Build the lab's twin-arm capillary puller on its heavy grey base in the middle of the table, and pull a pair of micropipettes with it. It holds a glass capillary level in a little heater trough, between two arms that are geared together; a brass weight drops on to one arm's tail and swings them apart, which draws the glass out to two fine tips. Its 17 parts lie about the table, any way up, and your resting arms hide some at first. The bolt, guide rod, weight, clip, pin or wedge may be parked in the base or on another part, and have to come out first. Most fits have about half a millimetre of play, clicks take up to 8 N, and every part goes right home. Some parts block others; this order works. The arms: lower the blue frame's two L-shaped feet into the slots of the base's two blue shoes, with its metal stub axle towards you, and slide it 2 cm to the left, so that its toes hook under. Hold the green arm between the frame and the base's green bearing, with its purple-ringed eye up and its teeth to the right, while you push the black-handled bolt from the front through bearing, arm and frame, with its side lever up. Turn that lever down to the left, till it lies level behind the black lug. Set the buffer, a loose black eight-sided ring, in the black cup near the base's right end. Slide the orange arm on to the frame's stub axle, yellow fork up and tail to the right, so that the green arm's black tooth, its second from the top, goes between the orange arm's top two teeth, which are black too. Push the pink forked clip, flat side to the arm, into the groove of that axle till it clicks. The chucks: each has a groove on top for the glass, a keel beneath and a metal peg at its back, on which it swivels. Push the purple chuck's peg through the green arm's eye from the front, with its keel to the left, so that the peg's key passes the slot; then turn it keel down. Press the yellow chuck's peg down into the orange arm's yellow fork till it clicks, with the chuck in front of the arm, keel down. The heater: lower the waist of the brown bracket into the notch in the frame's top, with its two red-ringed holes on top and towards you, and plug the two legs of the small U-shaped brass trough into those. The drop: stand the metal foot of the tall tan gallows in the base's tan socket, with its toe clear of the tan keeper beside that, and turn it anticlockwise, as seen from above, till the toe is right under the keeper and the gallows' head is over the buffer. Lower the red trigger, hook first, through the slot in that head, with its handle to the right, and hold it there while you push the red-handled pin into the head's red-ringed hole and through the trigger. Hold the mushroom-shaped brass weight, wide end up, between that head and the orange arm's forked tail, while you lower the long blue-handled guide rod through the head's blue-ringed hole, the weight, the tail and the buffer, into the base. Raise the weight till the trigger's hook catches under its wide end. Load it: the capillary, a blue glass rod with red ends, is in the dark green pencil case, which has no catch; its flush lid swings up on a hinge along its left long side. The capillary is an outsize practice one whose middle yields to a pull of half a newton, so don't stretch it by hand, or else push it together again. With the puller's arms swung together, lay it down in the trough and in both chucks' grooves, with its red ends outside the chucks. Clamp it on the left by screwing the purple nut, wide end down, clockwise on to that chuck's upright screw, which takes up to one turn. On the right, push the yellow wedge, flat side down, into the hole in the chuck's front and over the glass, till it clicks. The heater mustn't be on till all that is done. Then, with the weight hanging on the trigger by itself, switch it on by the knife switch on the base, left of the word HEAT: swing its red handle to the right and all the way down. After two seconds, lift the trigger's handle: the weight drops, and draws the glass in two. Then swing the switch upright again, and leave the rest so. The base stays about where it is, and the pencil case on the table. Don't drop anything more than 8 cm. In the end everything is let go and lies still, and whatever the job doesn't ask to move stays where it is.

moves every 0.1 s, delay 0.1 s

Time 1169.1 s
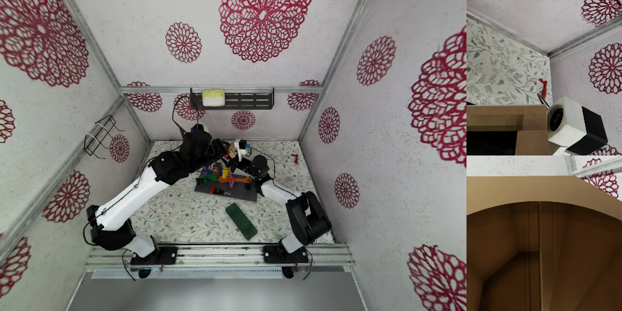C550 R483638367410481540535525590021 L492618357551542575569428494030

R517512518498502500490 L474481470
R519510518 L466494477
R521502517502502502490 L460515489498496505500
R522497517504502503490 L460539502496496508500
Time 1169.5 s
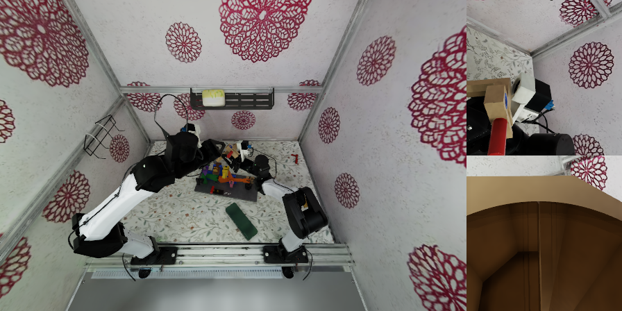C550 R486646372410486541536529589021 L486609348556536575564424489030

R522496517504502503490 L463547511496497509500
R517491512504502503490 L476537509497499508500
R519491515505502503490 L479531507499500506500
R522492518506502503490 L477530506500501505500
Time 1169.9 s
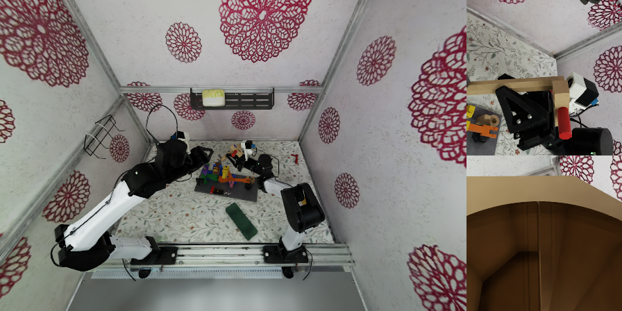C550 R491651377410487542537530588021 L476620350552540576568427493030

R524495522505502503490 L472535506499500505500
R527496528505503503490 L470537505500500505500
R527492530507502502490 L473537504500502505500
R529490532508502502490 L472541503500502506500
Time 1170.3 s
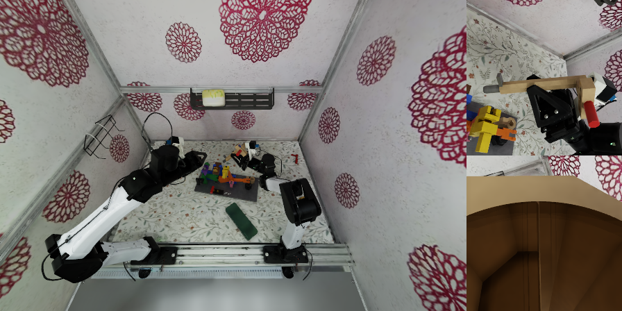C550 R498658384411490544539532587021 L466630352550541576569428493030

R522486523508502502490 L480530503500502505500
R523488524507503501490 L483531499500502505500
R524490528507503499490 L482534497500502506500
R528492536507504498490 L476544495499501507500
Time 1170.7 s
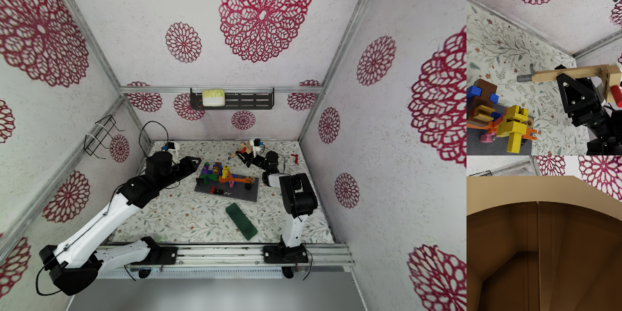C550 R503660390411490545540531586021 L461637352550541576571430491030

R525493531506505499490 L480536497498501506500
R523495529503507496490 L487535491499501507500
R521495528502508493490 L492537486500502507500
R525494534502510490490 L491547480499502509500
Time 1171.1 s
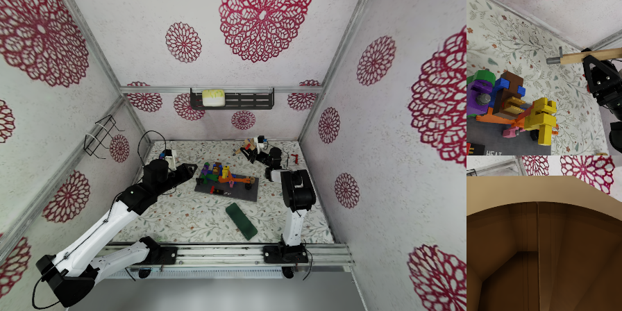C550 R509662398412492548544528585021 L456647351550542576573432490030

R522493528502509492490 L492537486498500508500
R519494520501510491490 L501530483499500508500
R513494513500511490490 L508528479500499509500
R511488510500512488490 L511534472499498510500
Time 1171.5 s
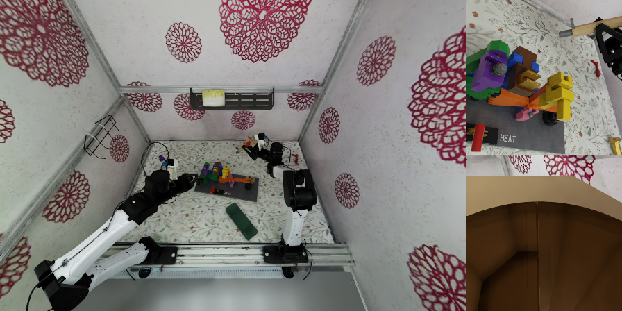C550 R512665403414501552550525583021 L457655344552543574575435486030

R511478508503510491490 L501529483498495509500
R512470502505510490490 L502524487498492508500
R511469498505510489490 L507522487499492509500
R511472494504510487490 L517525479499494510500
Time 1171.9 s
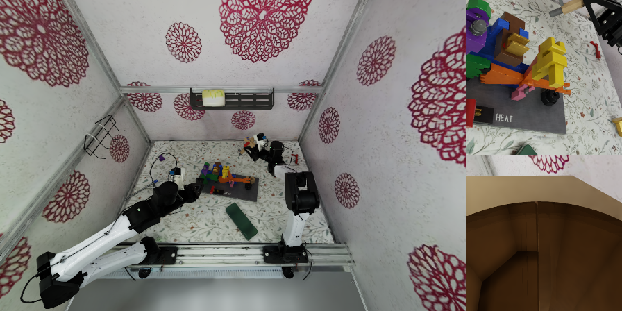C550 R515668404420514559561522576021 L465659334554544572577439480030

R509473496504508490490 L508525488498493510500
R510480490502508489490 L507521493499491510500
R512486484500509488490 L511518494500490510500
R514486477499510486490 L521515487501493510500
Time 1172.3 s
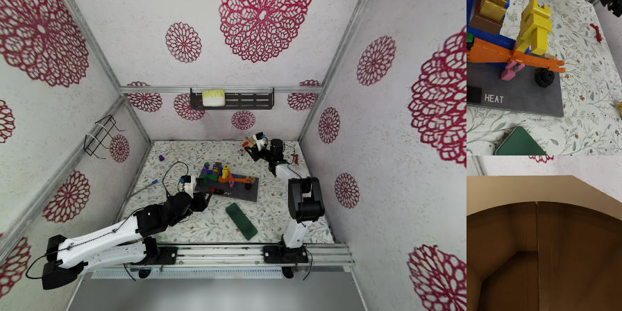C550 R516666401425523562566516574021 L473664328552548570580443480030

R512484481501508489490 L513509492501493508500
R514488478500507489490 L512506498502492508500
R516495474498507488490 L516506501502492509500
R518500465496508486490 L526509497502494511500
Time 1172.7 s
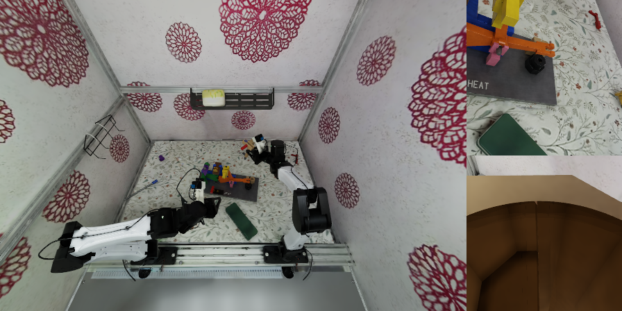C550 R518665394432533565571510570021 L483666323551550570582446479030

R515494474498506490490 L515512497502495511500
R514493477499505491490 L514512504503495512500
R515498480499505492490 L516512509503495512500
R516504476498505491490 L527513512503496514500
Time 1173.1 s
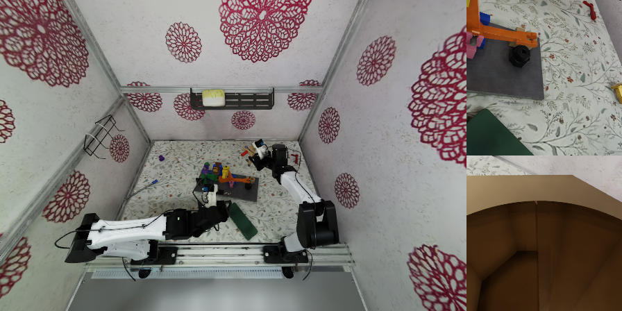C550 R521668383439545565574505567021 L495666321549552570584450477030

R513499482499504493490 L516514509503497513500
R509498491502503496490 L513516516503498513500
R506501499504503498490 L512517522504498514500
R505508500504503500490 L521519528504500515500
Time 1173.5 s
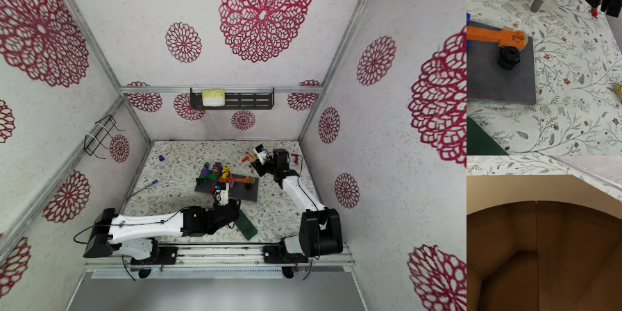C550 R524673378443552563576504565021 L505669324547554570586455476030

R504499503506502500490 L513519524503499513500
R503493508508502501490 L507521528502500513500
R502492511510502501490 L505521532502501512500
R502499511509502501490 L508522541502501512500
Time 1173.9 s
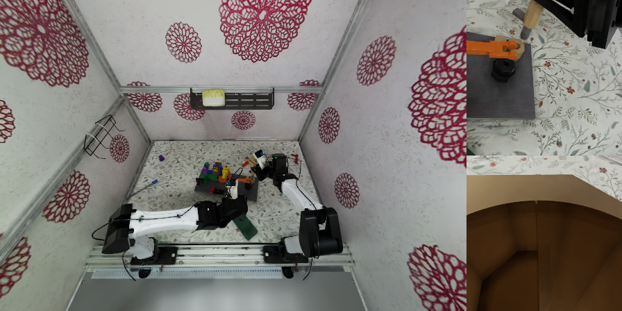C550 R524679376444554563576504565021 L511672332544555571589461475030

R502498510508502501490 L504521531502501512500
R502498511507502501490 L502522527501502511500
R501495511508502502490 L500519523501502510500
R501495511508502502490 L499519527501501510500
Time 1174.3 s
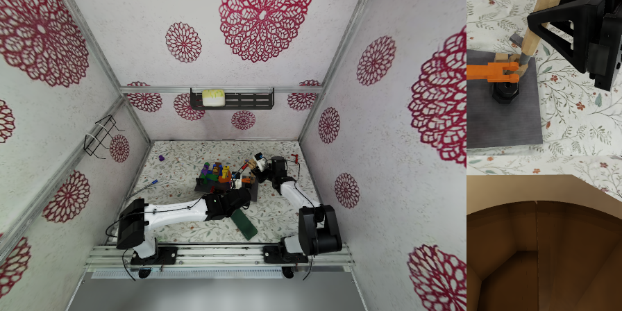C550 R524684376444554563576504565021 L514675341543556571590466473030

R502495510507502501490 L497520526500500510500
R502493511507502501490 L497520520500500509500
R502488511507502501490 L496518516500500509500
R502487511507502502490 L495517514500500508500
